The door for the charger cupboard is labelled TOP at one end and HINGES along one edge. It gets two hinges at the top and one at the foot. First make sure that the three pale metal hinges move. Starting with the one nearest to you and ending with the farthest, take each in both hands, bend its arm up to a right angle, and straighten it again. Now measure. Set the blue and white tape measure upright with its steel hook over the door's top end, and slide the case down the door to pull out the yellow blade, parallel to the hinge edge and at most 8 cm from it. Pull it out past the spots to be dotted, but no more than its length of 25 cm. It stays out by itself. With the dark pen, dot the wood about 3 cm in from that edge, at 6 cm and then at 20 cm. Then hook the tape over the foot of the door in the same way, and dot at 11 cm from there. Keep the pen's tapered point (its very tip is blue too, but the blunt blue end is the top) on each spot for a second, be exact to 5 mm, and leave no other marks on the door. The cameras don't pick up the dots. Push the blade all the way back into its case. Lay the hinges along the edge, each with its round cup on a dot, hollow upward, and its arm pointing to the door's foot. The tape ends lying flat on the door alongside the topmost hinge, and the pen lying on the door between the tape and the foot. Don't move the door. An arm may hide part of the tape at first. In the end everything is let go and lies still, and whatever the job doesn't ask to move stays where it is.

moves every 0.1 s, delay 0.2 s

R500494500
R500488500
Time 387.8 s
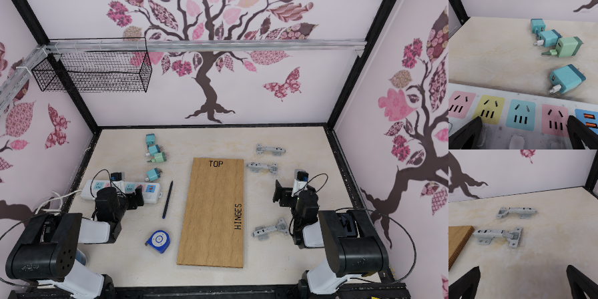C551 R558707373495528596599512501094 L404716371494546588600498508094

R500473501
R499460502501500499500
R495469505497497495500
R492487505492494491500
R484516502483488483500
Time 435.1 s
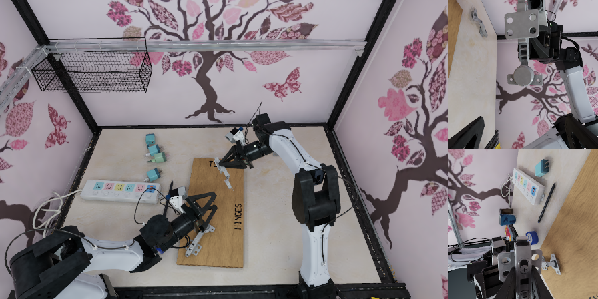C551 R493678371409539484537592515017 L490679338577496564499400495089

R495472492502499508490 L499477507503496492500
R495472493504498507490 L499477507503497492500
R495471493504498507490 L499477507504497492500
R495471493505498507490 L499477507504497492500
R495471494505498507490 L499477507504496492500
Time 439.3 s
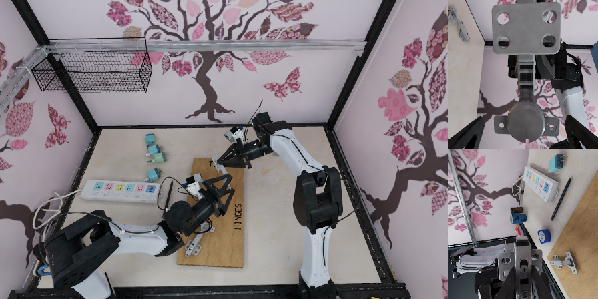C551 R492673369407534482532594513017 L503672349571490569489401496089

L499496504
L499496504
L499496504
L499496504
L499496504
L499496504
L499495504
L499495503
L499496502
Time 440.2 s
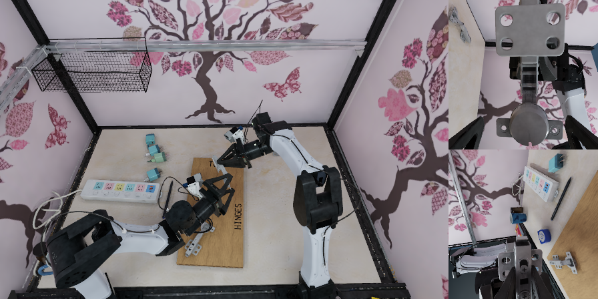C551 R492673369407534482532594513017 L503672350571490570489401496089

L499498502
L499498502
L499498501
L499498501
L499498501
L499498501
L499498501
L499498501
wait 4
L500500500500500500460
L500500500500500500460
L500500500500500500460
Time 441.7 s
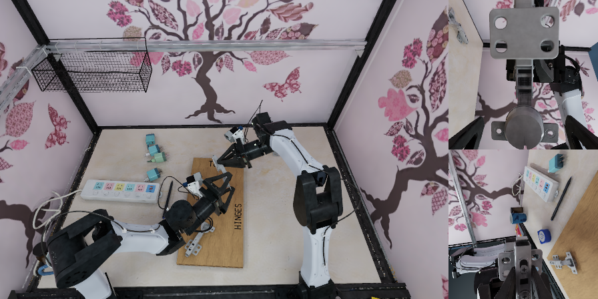C551 R492672369407534483532594513017 L503671350570488570488401496071

L500500500500500500460
L500500500500500500460
L500500500500500500460
hold
hold
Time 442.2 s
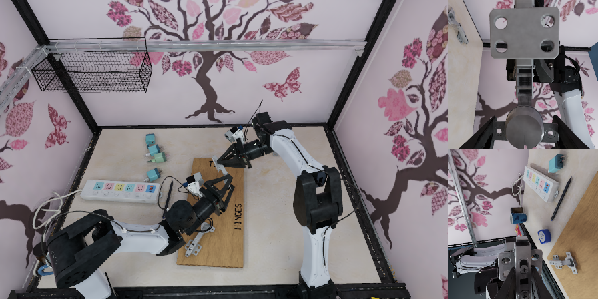C551 R492672369407534483532594513017 L503671350570488570488401496062

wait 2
R500501501500501500490 L500500500499499500490
R501500501500503500490 L500500501499498500490
R503500501501507500490 L501500501499494500490
R505500501502510501490 L502500500498491499490
R507499501502514501490 L501499503498485499490
R508497505503518501490 L499498506497480499490
R508498507503522501490 L499499508497476499490
R507498508503524501490 L497499509497473499490
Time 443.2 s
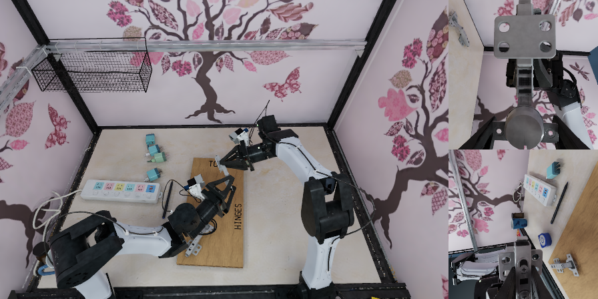C551 R495672368405532495531594511017 L505671350563489577487401496062

R507498509503526501490 L495499511496471499490
R507498508503527502490 L494499511496470500490
R507499506502528502490 L493499510496470501490
R507500504501528503490 L493500509496471501490
R505501503500526503490 L492501508496473502490
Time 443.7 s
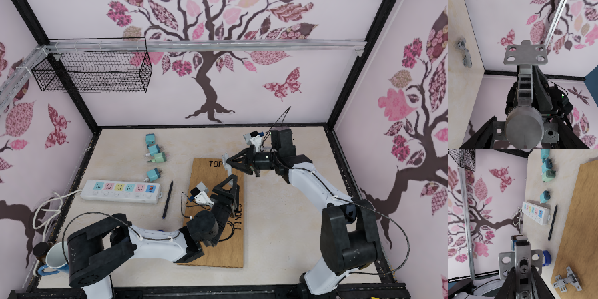C551 R501670369408530526533594508017 L506671351535491593484401496062

R504503502499525503490 L492502507496474503490
R504505501497522503490 L493503506496478504490
R504507500496520504490 L495504504496482505490
R503509500495515504490 L497505503497487506490
R503511500494513503490 L498507502497491506490
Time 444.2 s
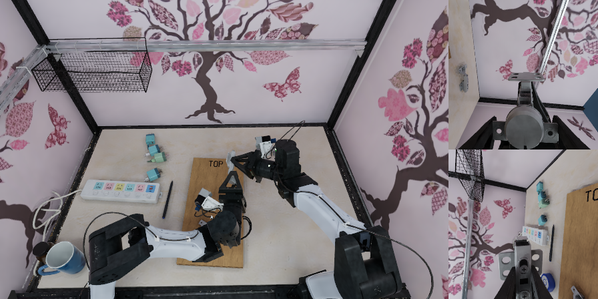C551 R503668369418526551533594506017 L505669354505493600482402494062

R502512501493509503490 L499507502498495506490
R502513501492508503490 L500507501498498507490
R502513501492507503490 L501507500498499507490
R502513501492506502490 L501507500498499507490
R502513501492506502490 L501507501498499507490
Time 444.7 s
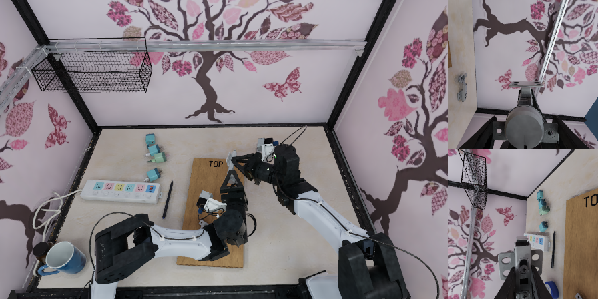C551 R504667369420524556533594506017 L504669354498494600482402493062

R502513501492506502490 L501508501498499507490
R502513501492506502490 L501507501498499507490
R502513501492506502490 L501507501498499507490
R502513501492506502490 L501507501498499507490
R502513501492506502490 L501507501498499507490
R502512501493506501490 L501507501498500506490
R501511501493504501490 L501506501499500506490
R501510500494504501490 L501505501499500505490
R501510500494503501490 L501505501499500505490
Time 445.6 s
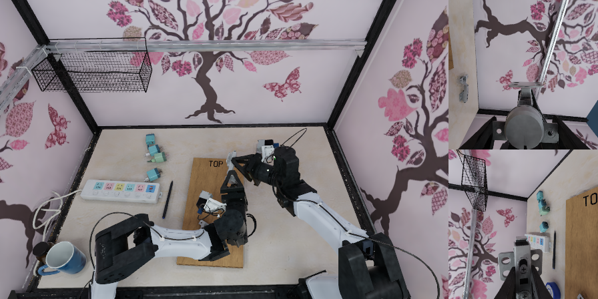C551 R504668369421523557531595504017 L504669354497494600483402494062

R501510500494503500490 L502505501499500505490
R501510500494503500490 L501505501499500505490
R501510500494503500490 L501505501499500505490
R500510501494501500490 L502505501499502505490
R500510501493500500490 L502505500500503505490
R498510502493496499490 L502505500500507505490
R496510503493492499490 L502505499501512506490
R492510504492485498490 L502505498502518506490
R491508504491481498490 L502503496503523507490
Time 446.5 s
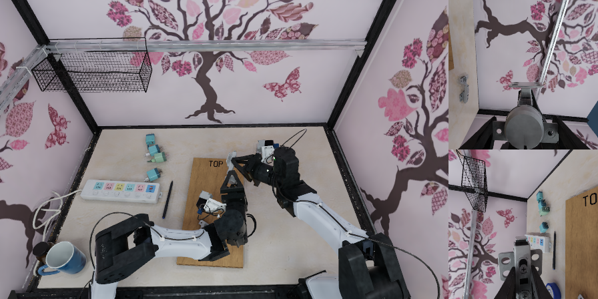C551 R503669369421524556532595504017 L504670354498494600483402494062

R489506502491476498490 L504501495504527507490
R489506500492474498490 L505501494504530507490
R489506499492472498490 L506501493505532507490
R489506496493471498490 L506501491505533507490
R490505493494470498490 L506501489505533507490
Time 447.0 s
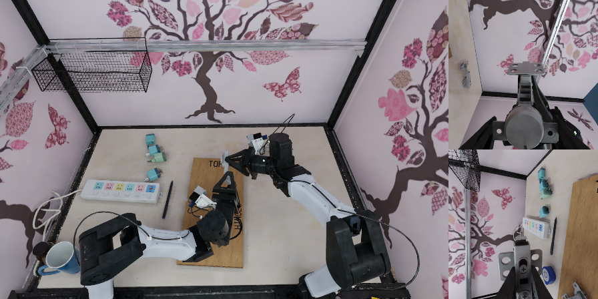C551 R497670371410530531533594506017 L502671354525491596484401495062

R491505490494470499490 L507502487506534507490
R492505488495471499490 L507502487506532506490
R494505486496472500490 L507503486505531506490
R497505484497475501490 L507504484505528506490
R498504483498478501490 L507504483504525506490
